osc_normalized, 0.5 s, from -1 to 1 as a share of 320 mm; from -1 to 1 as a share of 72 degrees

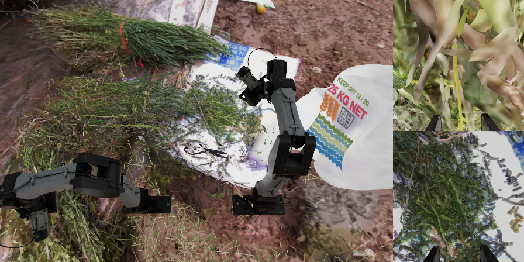R 408 -180 211, 50 43 -75, 72 -69 7, 39. L -42 551 137, -6 18 -98, -34 92 19, 39. Camera -190 10 976, 48 1 -88, 0 -100 -2

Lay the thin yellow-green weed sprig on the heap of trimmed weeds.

[0.000, 0.000, 0.000, 0.000, 0.000, 0.000, 0.13, 0.005, -0.011, 0.131, 0.007, 0.013, -0.002, 0.13]
